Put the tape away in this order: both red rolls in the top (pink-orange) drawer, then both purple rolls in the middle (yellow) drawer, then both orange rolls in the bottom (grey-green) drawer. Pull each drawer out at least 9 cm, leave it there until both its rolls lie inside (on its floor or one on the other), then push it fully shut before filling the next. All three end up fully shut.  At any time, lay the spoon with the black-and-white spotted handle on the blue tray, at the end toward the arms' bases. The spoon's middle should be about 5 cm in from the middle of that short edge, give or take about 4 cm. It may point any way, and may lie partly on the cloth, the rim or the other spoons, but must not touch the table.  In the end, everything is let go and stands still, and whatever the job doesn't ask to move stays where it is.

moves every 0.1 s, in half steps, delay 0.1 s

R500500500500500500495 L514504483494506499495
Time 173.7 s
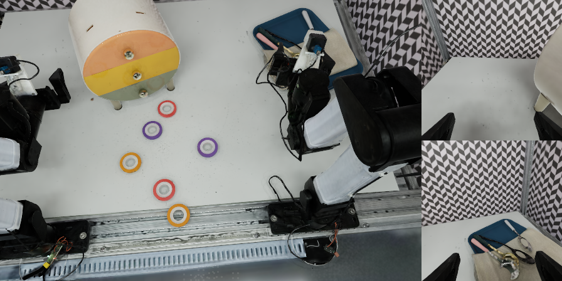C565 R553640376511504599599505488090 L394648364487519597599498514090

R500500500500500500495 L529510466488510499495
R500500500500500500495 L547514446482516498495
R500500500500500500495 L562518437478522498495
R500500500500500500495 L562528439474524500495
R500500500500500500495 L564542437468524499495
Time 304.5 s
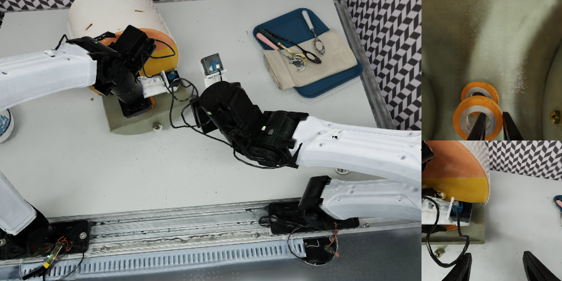C565 R497638342464548580591499541062 L455665350506597523537519409018

L501494506
L501494506
L502494504
L502494504
L502494504
L502494504
L502494504
L504494504
L504494504
L504494504
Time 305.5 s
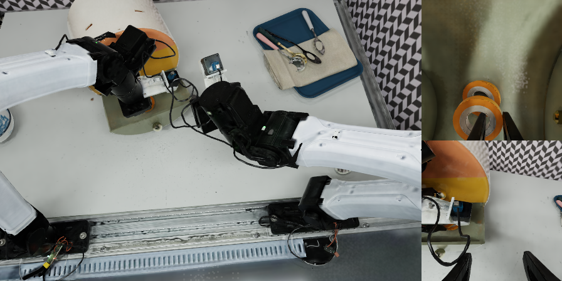C565 R497638342464548580591499541062 L455665350506597524537520409018

L502496502
hold
hold
R485516489504500500500 L502498500500500500514
R468530479508500503500 L502498500500500500513
R454546470512502505500 L497484494500500500508
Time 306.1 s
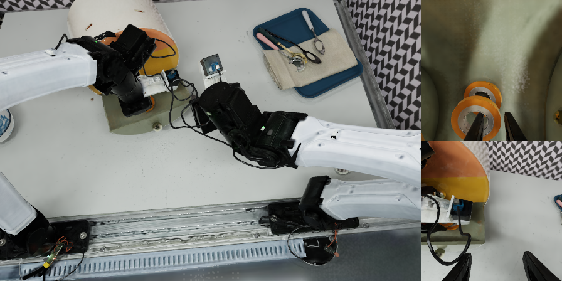C565 R496640341464548580591498542062 L455664350506597524537521409027

R445542469515504509500 L491470487
R442530473520508518500 L484458480
R459504488518510520500 L485458483
R461500488518512522500 L482444480
R455502486518512524500 L476438474
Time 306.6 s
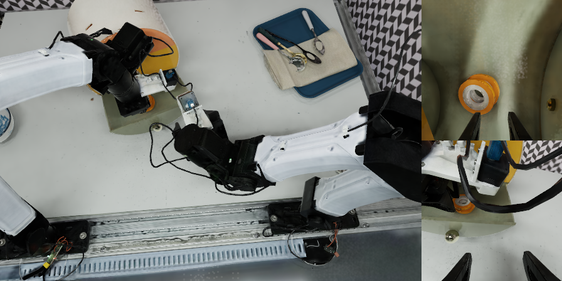C565 R486653334462546581589493545062 L454662349505597524537520409031

R444522473518510522500 L469430467
R458514480515508517500 L474442472
R455506484516510522500 L463444467503496494500
R445502485518510526500 L449448459501494488500
R432518478520508524500 L434446450501490484500
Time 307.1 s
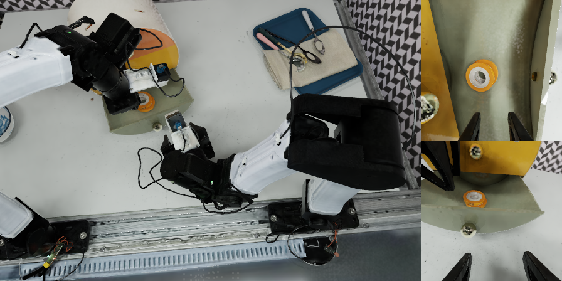C565 R478662329462538584589493544062 L451652345507596527537522410031

R440508497516508522500 L427450441498490480500
R450486520512508523500 L429460435494492475500
R458468538510508521500 L432470432491494471500
R469472533509506517500 L453482442490498477500
R472484540505504509500 L459482442486500473500
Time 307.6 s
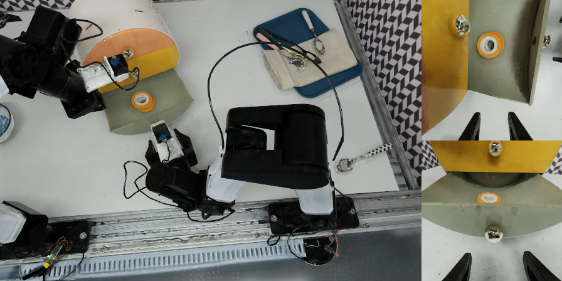C565 R468666329460530587591497542062 L435641338516594531549520415031

R472490544 L457480440485500471500
R466490547 L450478435483498468500
R459492559 L460478434483500470500
R454496566 L477482438482506472500
R459498553 L494490449484508478500
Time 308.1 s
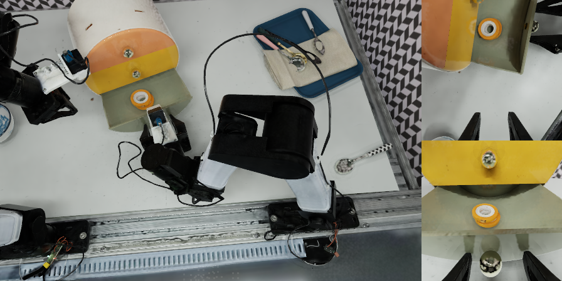C565 R465665338463528588592499539062 L424636332526592529557510418031

R459496557 L505492462489510483500
R459496557502494500500 L514490475495508488500
R459496551 L514490483499506490500
R462498547 L511490487501504492500
R466498539 L509490487501504492500
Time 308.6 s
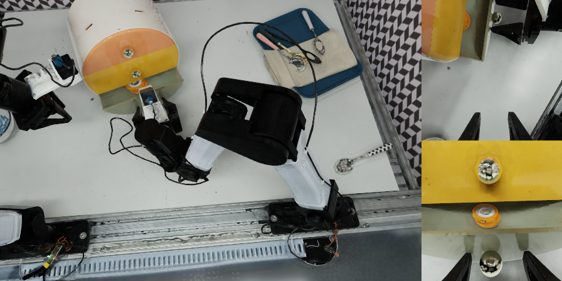C565 R459665352463527589592499539062 L422636328533592522555500417031

R469500535 L509490487501502492500
R473500532 L509490489501502492500
R478502526 L509490489499502492500
R478502520 L509490489499502492500
R480502518 L509490489499502492500
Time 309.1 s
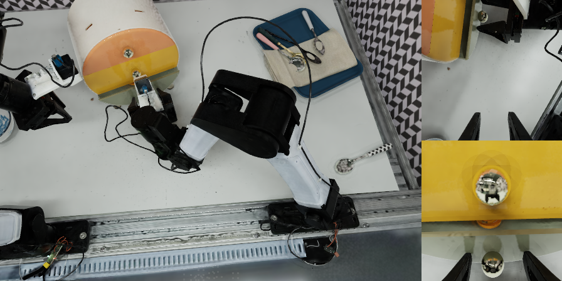C565 R456664358462527588592500540062 L423636327533592522555500416031

R483502515 L507490489501502492500
R483504515 L507490489501502492500
R482504517 L507490491
R482504517 L507492491
R487502513 L505492492
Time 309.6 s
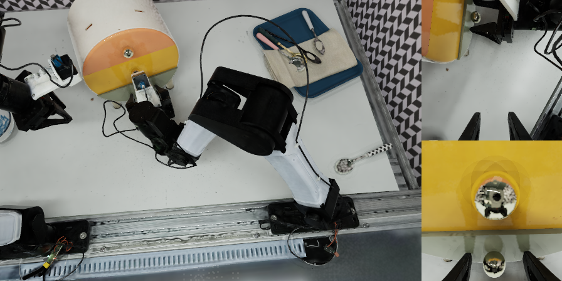C565 R454665361461527588592500540062 L423636327535591522555499416031

R489502507 L505492492
R490502503 L505492492
R490502503 L505492492
R490502503 L505492492
R490502503 L503494492
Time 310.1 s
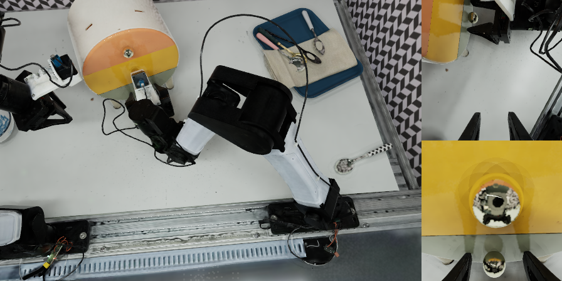C565 R454665362461527588591500541062 L423635327535591522554499416031

R490502503 L502496496
R492502503
R496500502
hold
hold
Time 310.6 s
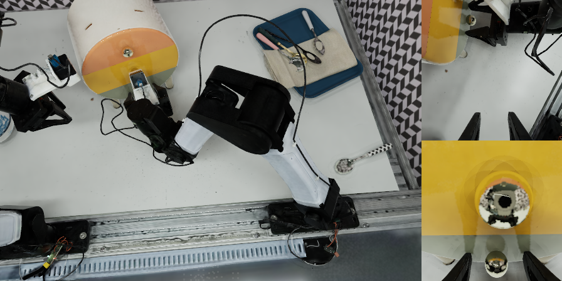C565 R453665362461527588591499541062 L424635326536590522554499416031

hold
R510500477500500500495
R520500454500500500495
R549500442496508498495
R570490438494516499495
R575466450493522505495
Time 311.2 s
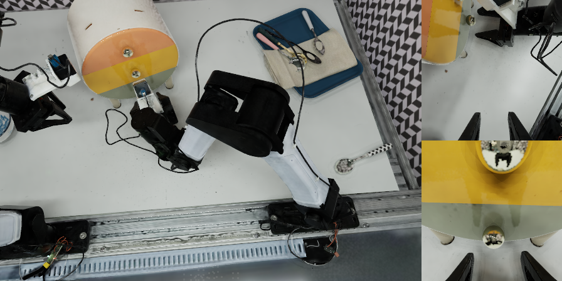C565 R457670356462532587591494542056 L424635326537590522554499416031

R587456468493530509495
R598468477489536507495
R610484478486540501495
R586492482488532499495
R590496480488532499495
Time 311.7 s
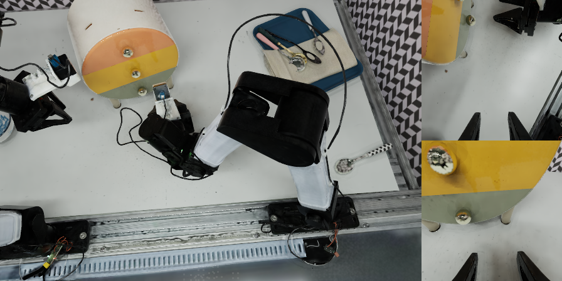C565 R470665351474538589596498529047 L424635326537590522554499416031

R596498476486532497495
R613498472484536497495
R590492478490530497500
R596494478490530497500
R604500477488532497500
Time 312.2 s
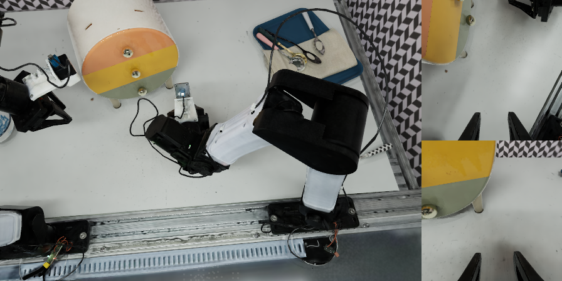C565 R483665347488547588599500514040 L424635326537590522554499416031

R621500475486536497500
R598494481492530497500
R602496481490532497500
R608500480488534495500
R623498477486538497500
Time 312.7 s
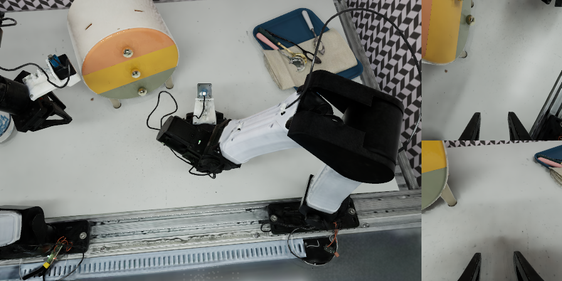C565 R497665344500555583600500499040 L424635326537590522554499416031

R598498479490530497500
R599502475488528497500
R603506471484528497500
R617504468482532498500
R595502474488526499500
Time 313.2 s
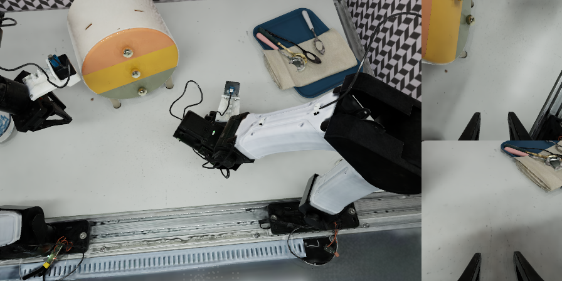C565 R513664342515562577598500481040 L424635326537590522554499416031

R593504470486526499500
R597508467484526499500
R612508464482530500500
R591504470486524501500
R589506468484524501500
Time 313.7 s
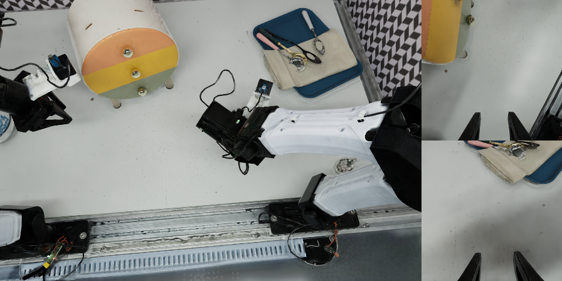C565 R528663339525569568594502465040 L424635326537590522554499416031

R592510464482524500500
R606510461480528500500
R585508465484520499500
R582510463484518499500
R586512459482518498500
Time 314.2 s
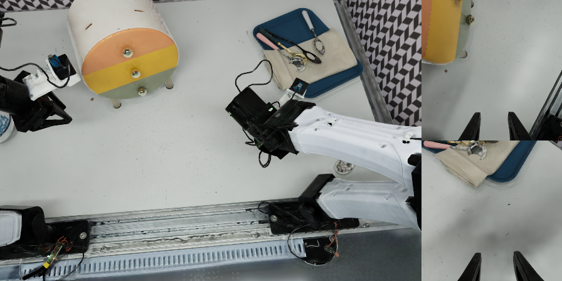C565 R543663336531575558586504449040 L424635326537590522554499416031

R602512457478524500500
R578512463482516498500
R572514462480512500500
R574518458478512502500
R592514456477520506500
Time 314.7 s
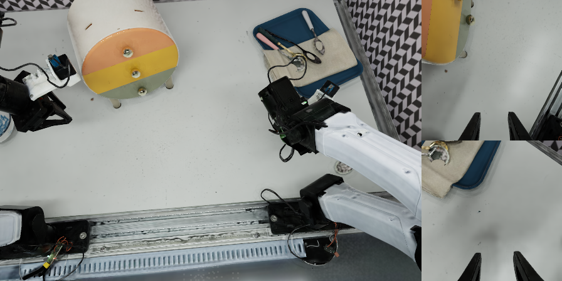C565 R557663333536581547576504435040 L424635326537590522554499416031

R566514462482510502500
R558516463482506504500
R560518463479506508500
R580516459479516510500
R553512469485508509500
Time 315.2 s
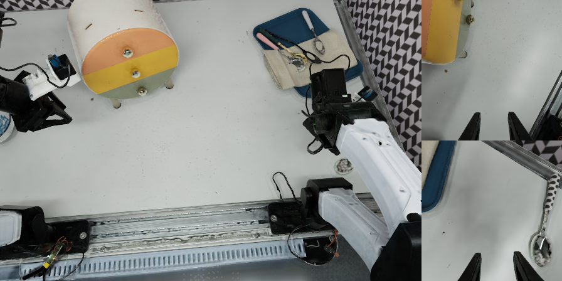C565 R572663329538586534565502424040 L424635326537590522554499416031

R544508478489504511500
R549502486491504513500
R574498484491516513500
R551494494495506510500
R542498498497502508500
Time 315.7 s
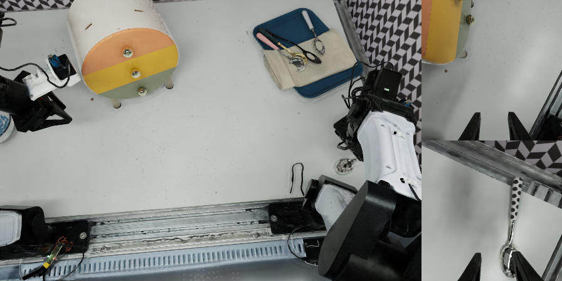C565 R589665322535592518549499413040 L424635326537590522554499416031

R538498497499502508500
R549496496499508508500
R542498498499508506500
R532498499500504504500
R520498500
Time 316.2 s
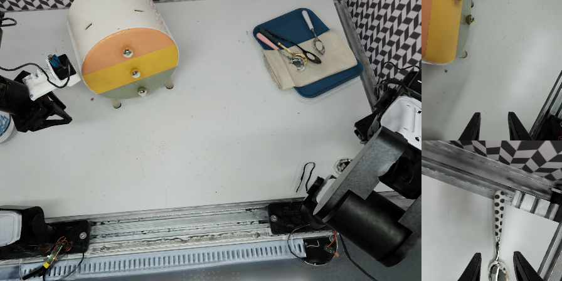C565 R598666321529595512542499409040 L424635326537590522554499416031

R514502499502502502500
R510506499
R508510499
R508510499500500500500
R508514499500502500500
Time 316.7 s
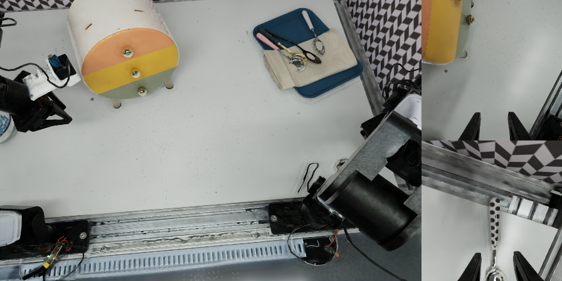C565 R601667320528595512541500409040 L424635326537590522554499416031

R506516497
R502510496
R498506496
R495504493
R493504491
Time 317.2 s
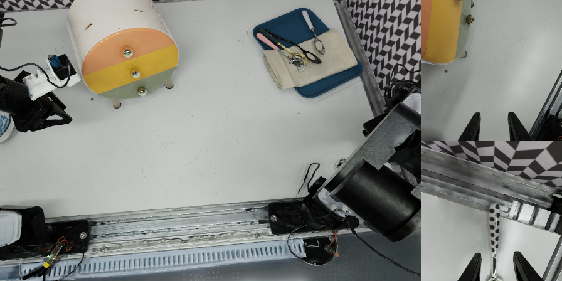C565 R603669321528595512540500408040 L424635326537590522554499416031

R493506491
R493506491
R493506491
R493506489
R491506489
R491506489
R491506491
R491506491
R491504491
R491506491
R493506491
R491506491
R491506491
R491506491
R491504491
R491506491
R493504491
R495502493
R495500493
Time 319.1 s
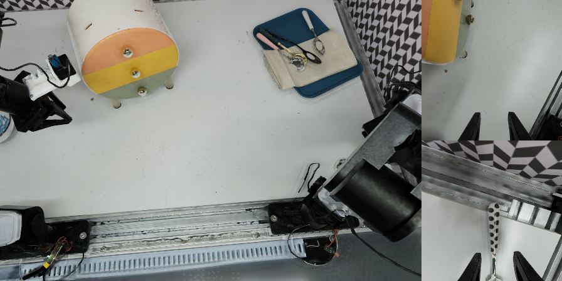C565 R602669321528595512540500408040 L424635326537590522554499416031

R495500493
R495500493
R486514495500506500500
R478524496500510500500
R478524494500514500500
R486522497500512498500
R496520496498512496500
R498522496498510496500
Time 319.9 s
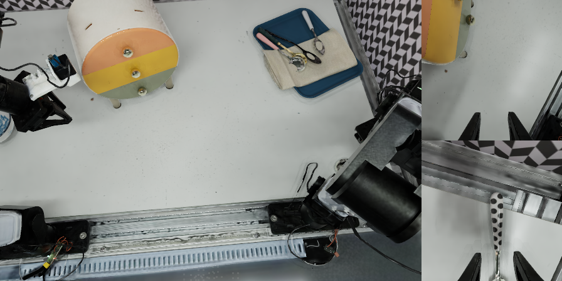C565 R599673321526596512537501407040 L424635326537590522554499416031

R499522494496510496500
R501520494498508496500
R503520494498506496500
R503520492498506496500
R503516492496504496500
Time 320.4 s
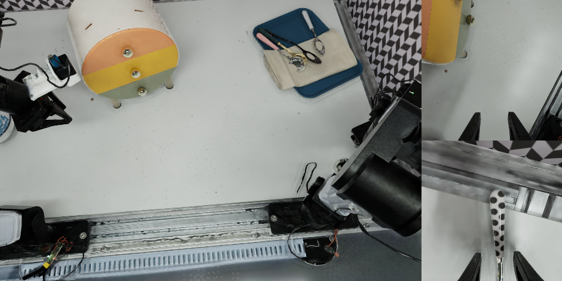C565 R599677321527596511535501406040 L424635326537590522554499416031

R503510492496504496500
R503506494496504496500
R501506492496504498500
R499506490496504498500
R499506490
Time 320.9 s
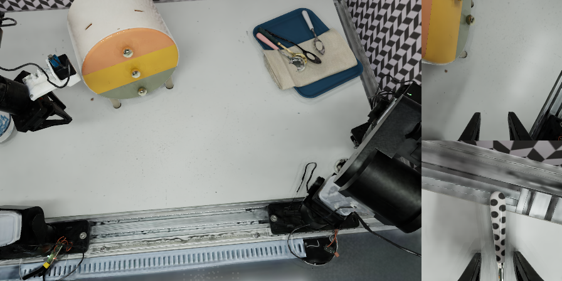C565 R599678321528595511535501406040 L424635326537590522554499416031

R499506490496504498500
R497506490496504500500
R497506490496504500500
R497506490496504500500
R497506490
R497506490
R497506490
R497506490
R497506490
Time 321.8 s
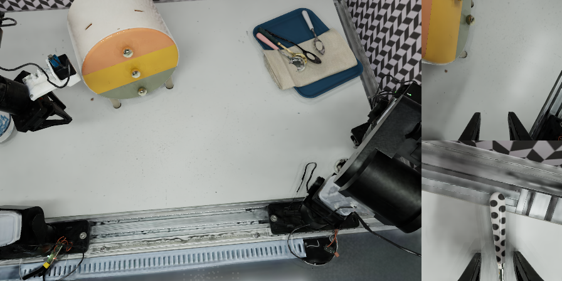C565 R599678321528595512534501406039 L424635326537590522554499416031

R497506490
R497506490
R497506490
R497506490496502500495
R497506490496502500495
R495506491496500502490
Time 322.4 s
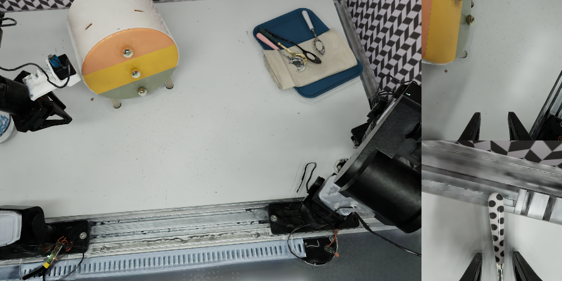C565 R600678321529595511533500406036 L424635326537590522554499416031

R495504493498500502490
R495504493498500502490
R493504493498500504490
R493504493498500504490
R493504493498500504490
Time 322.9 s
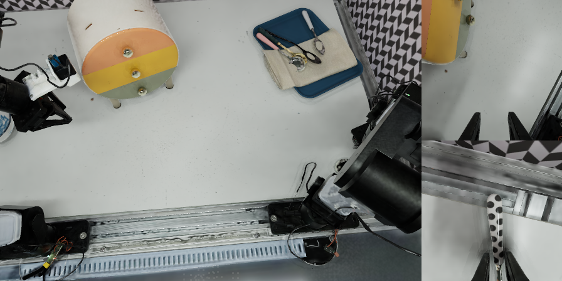C565 R600678321530595511533500406018 L424635326537590522554499416031

R493504493498500504492
R493504493498500504494
R493504491496500504495
R493504491496500504495
R493504491496500504495
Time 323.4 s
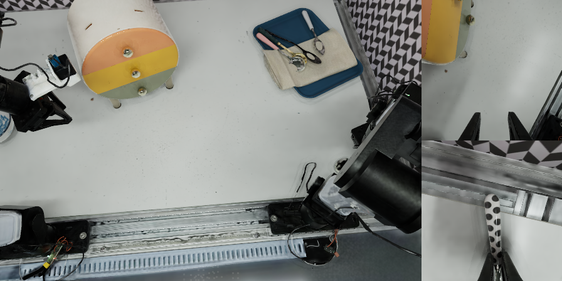C565 R600678321530595511533500406011 L424635326537590522554499416031

R493480493496500504505
R492456495
R492426525498498504500
R494402562502496500500
R496418590504494496500
R492452590502496498500
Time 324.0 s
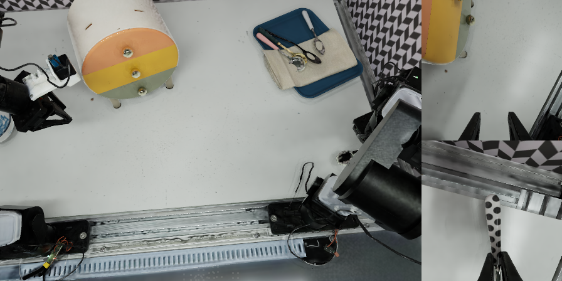C565 R598669326528596510536499407011 L424635326537590522554499416031

R489484581
R495490558500502500500
R502480570506502497500
R505474583509500495500
R503476603507498495500
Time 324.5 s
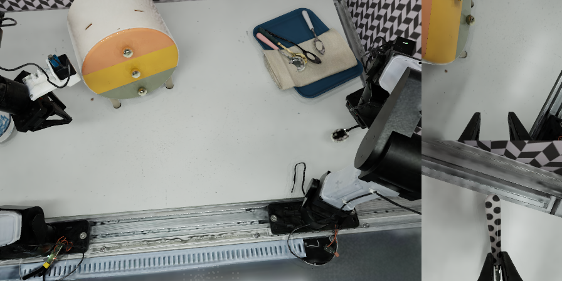C565 R595667339525596508539497408011 L424635326537590522554499416031

R503480583507498495500
R501480578507500495500
R501480580507500495500
R501480600507498495500
R501482580506498497500
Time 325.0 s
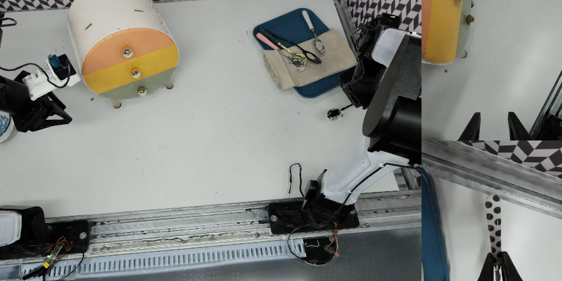C565 R594667354526596509542497409011 L424635326537590522554499416031

R499482576506498497500
R499482578504498496500
R495480598506496497500
R497482580506496497500
R495488574
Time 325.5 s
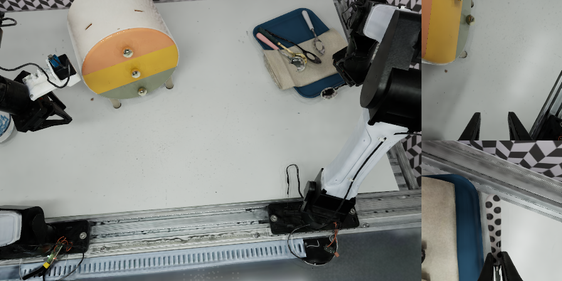C565 R592666370526596511544498410011 L424635326537590522554499416031

R497492574502498498500
R496496586502496498500
R496496568
R496506544
R499512530
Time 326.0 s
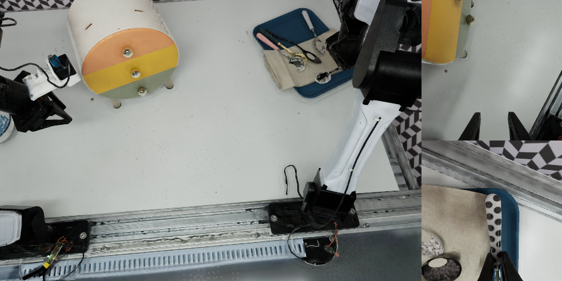C565 R591668383526596512547498412011 L424635326537590522554499416031

R501518530
R503516534506498497500
R503506536508498497500
R505500535510498495500
R505500531508498497500
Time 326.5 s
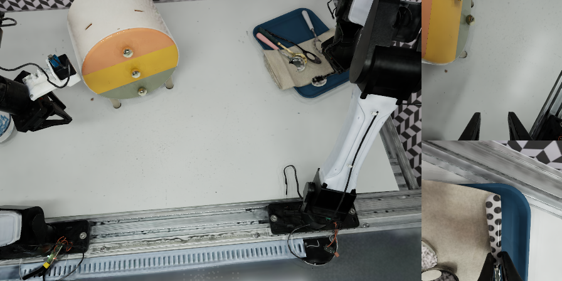C565 R590674384525596509547496412011 L424635326537590522554499416031

R505504529508500497500
R504508524506500497500
R504510522506500497500
R504504520506498497500
R504500518506498497500
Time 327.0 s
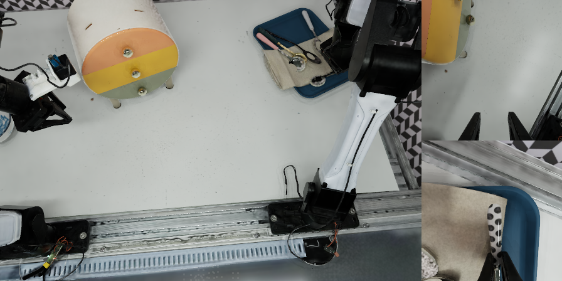C565 R590676386525596510547497412011 L424635326537590522554499416031

R505500516506498497500
R505500516
R503498514
R503498514
R503498514
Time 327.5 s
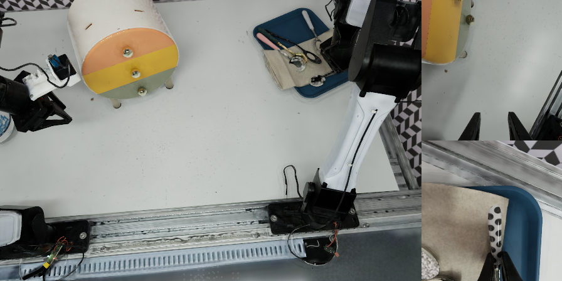C565 R590676386526596511547498412011 L424635326537590522554499416031

R503498514
R503498514
R503498514
R505498512
R505498510
R503498508
R503498506
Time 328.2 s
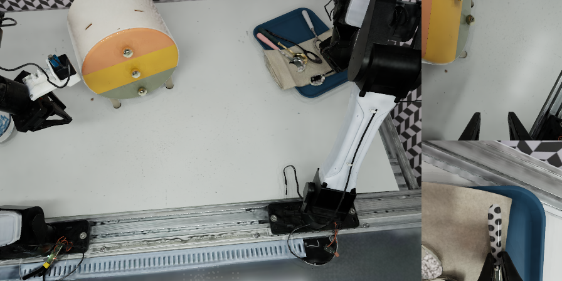C565 R590676387526596513547499412011 L424635326537590522554499416031

R503498506
R504498504
R504498504
R504498504
R504498504
R504498504
R504496504
R504496504
R502496504
R504496504
R504496504
R504496504
R502496504500500500522
R502496504500500500522
R502496502500500500514
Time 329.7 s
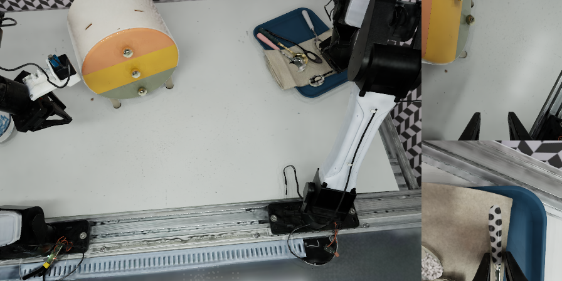C565 R591676388527595513547499412025 L424635326537590522554499416031

R502496504
R502496504
R502496502
R500476502
R500456502
R497430490500500498500
R494408477502500496500
R483394444505500490500
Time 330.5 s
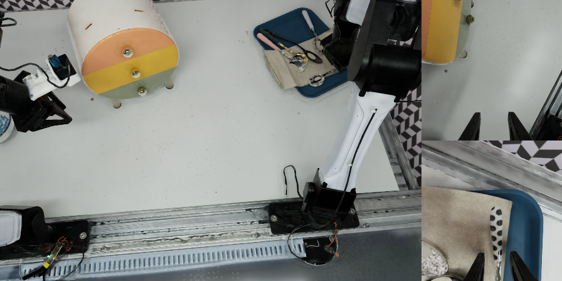C565 R591674388527595512547498412032 L424635326537590522554499416031

R475382419511500487500
R472394405511500485500
R474410407511502485500
R484436428507504487500
R489454441505504490500
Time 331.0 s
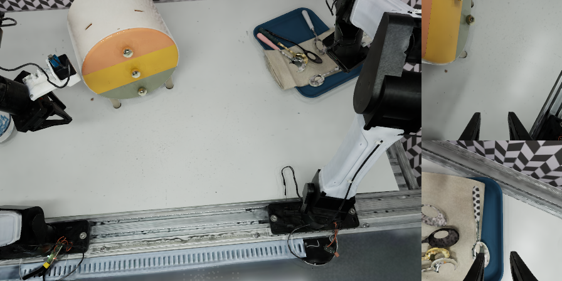C565 R586657374535592518549499413032 L424635326537590522554499416031

R495470463503504494500
R498480474
R499482484
R497484486
R497484486
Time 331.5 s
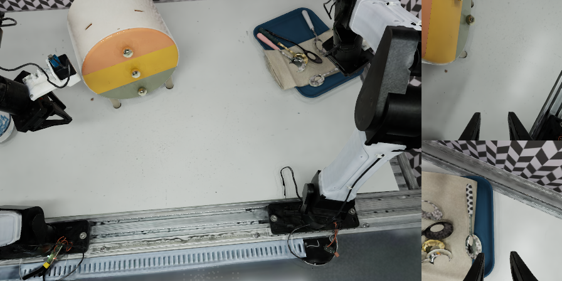C565 R585654370538591519548498412032 L424635326537590522554499416031

R497484486
R497484486
R497484486
R497484486
R497486488
R499488492
R498496496
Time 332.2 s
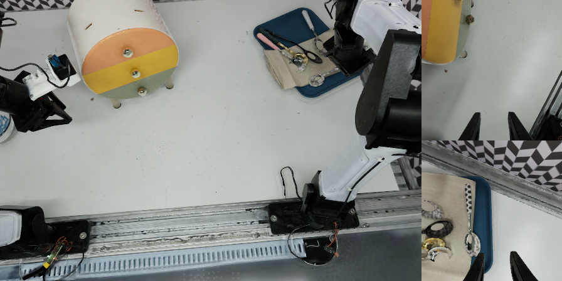C565 R585652369538590519547499412032 L424635326537590522554499416031

hold
hold
hold
hold
hold
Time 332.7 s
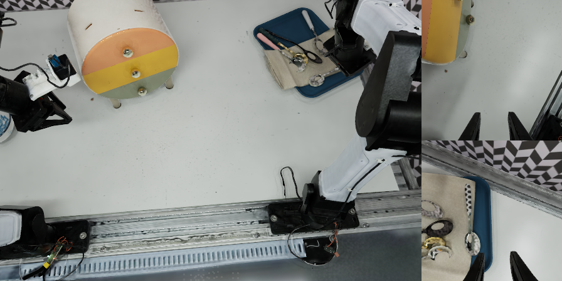C565 R585652368538590519547499412032 L424635326537590522554499416031

hold
hold
hold
hold
hold
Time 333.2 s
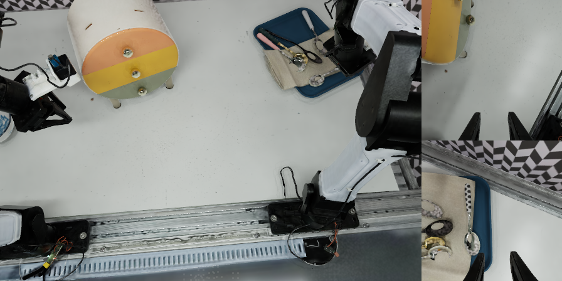C565 R585652368538590519547499412032 L424635326537590522554499416031

hold
hold
hold
hold
hold
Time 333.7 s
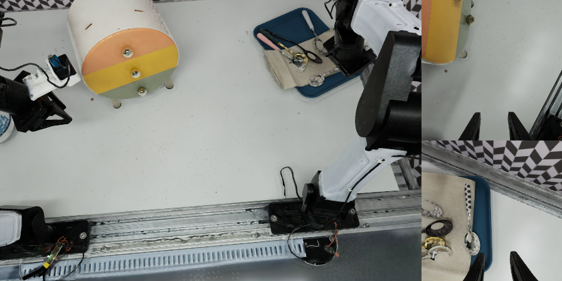C565 R585652368538590519547499412032 L424635326537590522554499416031

done
